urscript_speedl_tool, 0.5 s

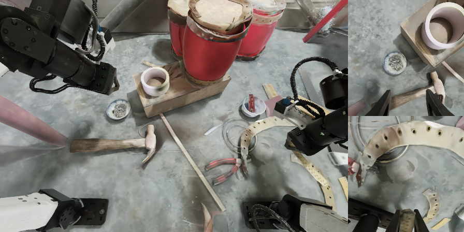R 344 442 128, 0 100 1, 89 -1 46, 19. L -187 337 270, 11 92 38, 96 1 -28, 48. Camera 562, -1 89 45, 100 1 0

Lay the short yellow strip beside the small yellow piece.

speedl(in_tool([-0.114, 0.190, -0.005, 0.02, 0.01, 0.78]), a=5) # right
rq_move(241) # right
speedl(in_tool([0.000, 0.000, 0.000, 0.00, 0.00, 0.00]), a=5) # left
rq_move(125) # left
